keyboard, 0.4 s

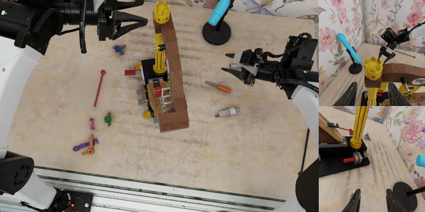R 204 611 295, -83 38 40, 28 -33 90, 38. L -43 390 305, 95 27 17, 18 -1 -98, 46. Camera 764, -1 97 25, 100 1 0

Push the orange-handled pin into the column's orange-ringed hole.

R> d28 f34 s15 k6 e1 x1
